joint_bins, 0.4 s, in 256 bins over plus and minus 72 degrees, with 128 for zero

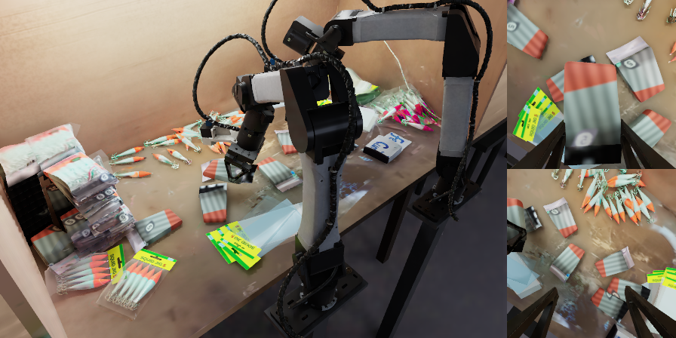R joints 26 103 92 -56 -4 -12, 377 -29 172, 32 24 -92, 63 -77 1, 88. L joints -16 98 71 -54 -16 -50, 338 181 94, 22 23 -95, 58 -81 -6, 66. Camera -257 588 705, 61 -47 -65, -61 -79 -1

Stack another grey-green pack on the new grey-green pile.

113 107 123 114 129 133 241 103 124 112 143 131 141 151
